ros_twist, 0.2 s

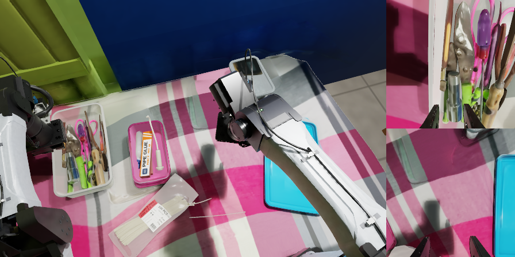R 364 -181 172, 32 -13 -94, -41 -91 -1, 44. L 482 292 104, 4 6 -100, 8 -100 -5, 28. Camera 151 -6 757, 39 -12 -91, -28 -96 0

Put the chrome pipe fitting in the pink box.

right_twist: {linear: {x: -0.016, y: -0.142, z: 0.022}, angular: {x: -0.02, y: -0.01, z: -0.11}}
right_gripper: {position: 0.046}
left_twist: {linear: {x: 0.000, y: 0.000, z: 0.000}, angular: {x: 0.00, y: 0.00, z: 0.00}}
left_gripper: {position: 0.029}
